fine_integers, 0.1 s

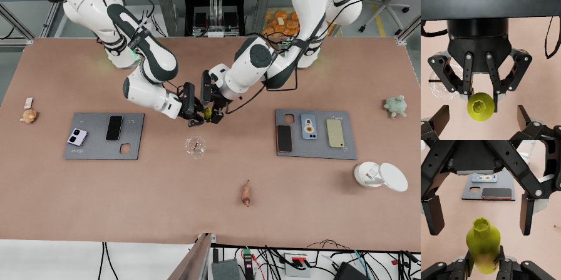R 480 3 226, -2 76 -65, 100 3 0, 36. L 477 13 272, 1 -42 -91, -100 -1 0, 89. Camera 885 49 1048, -34 -3 -94, -3 100 -3
48035,291,22610,-16790,-17241,-7733,3581,47701,1271,27188,19963,-19738,4365,8940

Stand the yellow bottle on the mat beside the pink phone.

48034,306,22610,-16804,-17247,-7749,3,48119,682,26786,20000,-19619,4374,8940
